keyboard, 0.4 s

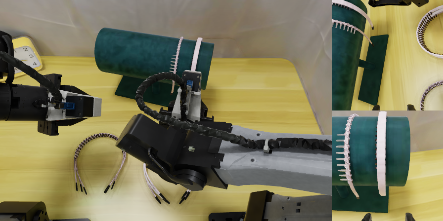R 62 420 297, 22 30 93, 98 -5 -22, 31. L -134 388 258, 71 61 36, -5 55 -84, 25. Camera 592, 2 84 54, 100 -2 0

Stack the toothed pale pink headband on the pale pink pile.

R> a6 f1 w3 L> a2 r2 i1 e1 l1
